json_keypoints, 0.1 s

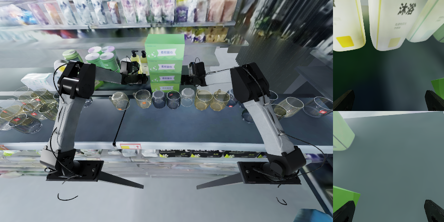R 618 -130 -8, 75 31 -59, 24 -95 -19, 92. L 624 209 2, 74 -30 -60, -24 -95 18, 92. Camera -76 -3 545, 59 3 -81, 1 -100 -3
{"right": {"points": [528.7, -167.1, 63.2, 604.7, -76.6, 3.3, 631.7, -183.3, -18.5]}, "left": {"points": [535.0, 245.1, 73.6, 610.6, 155.4, 12.0, 637.7, 262.3, -8.4]}}

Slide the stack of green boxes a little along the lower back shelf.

{"right": {"points": [526.7, -169.4, 73.4, 603.6, -80.0, 13.1, 629.4, -187.1, -8.3]}}
